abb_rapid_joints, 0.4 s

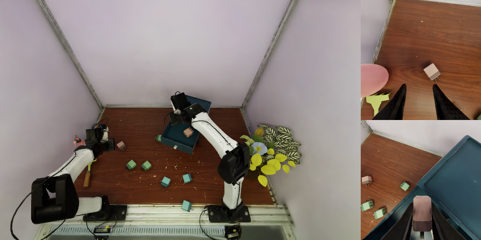R joints 33 108 109 -53 7 8, 428 -43 251, 57 23 -79, 38 -92 0, 28. L joints 8 77 43 -18 0 0, 341 360 106, 60 10 -79, 16 -99 0, 51. Camera -113 -58 898, 63 0 -77, 1 -100 1
T_ROB_R: MoveAbsJ [32.9,107.7,108.5,-53.2,7.5,8.3], vmax, fine, tool0;
T_ROB_R: g_MoveTo 27.8;
T_ROB_L: MoveAbsJ [7.6,77.3,43.5,-17.9,-0.4,0.3], vmax, fine, tool0;
T_ROB_L: g_MoveTo 50.9;

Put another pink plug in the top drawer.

T_ROB_R: MoveAbsJ [33.3,106.1,106.8,-51.5,7.7,7.9], vmax, fine, tool0;
T_ROB_R: g_MoveTo 0.0;
T_ROB_L: g_MoveTo 50.7;
